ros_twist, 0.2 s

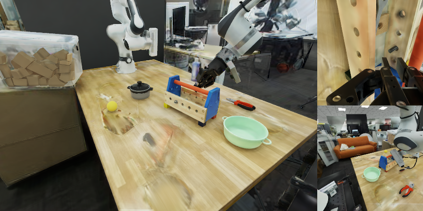R 668 19 121, 29 65 -70, -2 74 67, 19. Camera 217 594 426, 69 -53 -49, -61 -79 -1

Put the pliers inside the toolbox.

twist: {linear: {x: 0.001, y: -0.065, z: 0.061}, angular: {x: -0.02, y: 0.02, z: 0.00}}
gripper: {position: 0.019}
